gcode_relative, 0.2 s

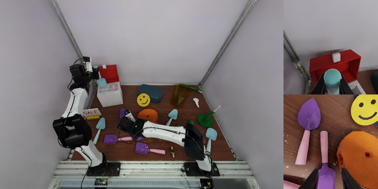R 261 119 108, 62 7 -79, 40 -88 24, 37. L 566 398 356, 98 -11 -18, -11 -99 -2, 25. Camera -49 63 800, 64 1 -77, 0 -100 -1

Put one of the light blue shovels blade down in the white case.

T1 G91 G1 X0.0 Y0.0 Z0.0 A0.0 B0.0 C0.0 S37.6
T2 G91 G1 X0.3 Y-0.2 Z-15.4 A-0.1 B0.2 C0.1 S0.0
